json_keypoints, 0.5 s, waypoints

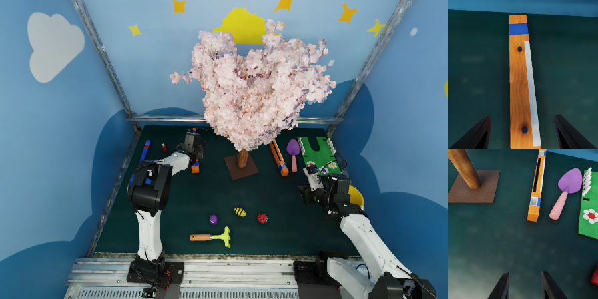R 294 -272 123, 72 25 -65, 33 -94 0, 33. L 534 220 68, 74 7 -66, 11 -99 2, 61. Camera -126 62 870, 64 0 -77, 1 -100 1
{"right": {"points": [207.2, -301.6, 201.1, 284.9, -246.8, 123.3, 302.3, -296.8, 123.5]}, "left": {"points": [444.9, 210.9, 147.4, 538.7, 179.2, 68.3, 529.6, 260.2, 67.1]}}

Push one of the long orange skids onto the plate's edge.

{"right": {"points": [207.1, -301.6, 201.0, 284.9, -246.6, 123.3, 302.5, -297.0, 123.5]}, "left": {"points": [451.2, 207.4, 149.3, 548.4, 180.1, 72.5, 536.3, 261.2, 72.2]}}
